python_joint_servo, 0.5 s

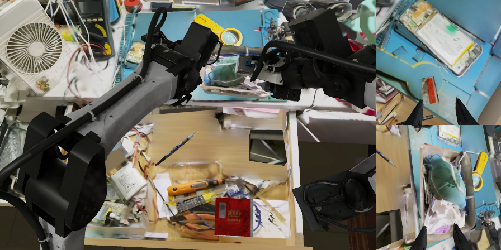R joints 14 66 38 -24 -10 -51, 291 -206 105, 55 32 -77, 81 -44 40, 31. L joints -49 128 101 -45 -27 -54, 384 -15 53, 53 9 -84, 17 -99 0, 39. Camera -3 5 700, 37 -3 -93, -30 -95 -9
right.servo_j([0.240, 1.158, 0.669, -0.414, -0.176, -0.888])
right.gripper.move(0.031)
left.servo_j([-0.857, 2.232, 1.760, -0.789, -0.470, -0.943])
left.gripper.move(0.039)

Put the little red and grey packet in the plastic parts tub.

right.gripper.move(0.030)
left.servo_j([-0.851, 2.288, 1.774, -0.808, -0.545, -1.153])
left.gripper.move(0.040)
